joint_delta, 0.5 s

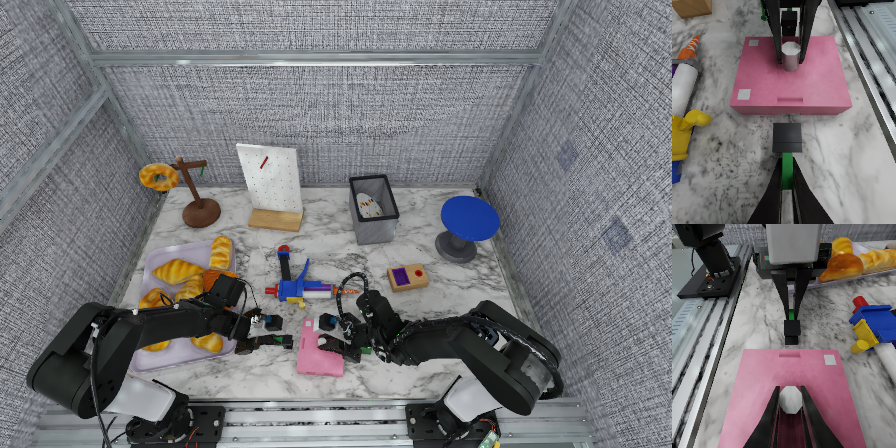R joints 43 85 19 27 -35 -26, 166 -17 52, 7 85 -52, 100 -8 0, 20. L joints -23 85 27 -13 43 64, 180 104 28, -4 -72 -69, -100 7 -2, 8. Camera -128 -44 878, 63 -1 -78, -1 -100 0

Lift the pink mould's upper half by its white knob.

R500500500500500500480 L502495499485500504492
